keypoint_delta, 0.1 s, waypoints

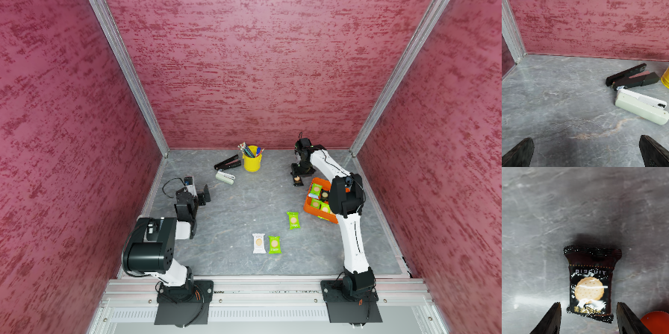R 260 846 652, -3 97 23, 99 1 12, 47. L -244 778 526, -6 28 96, 100 -5 7, 92. Camera 893, 1 77 64, 100 -1 0

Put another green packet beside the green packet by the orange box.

R508440467502502503512502486 L500500500504500500495500500
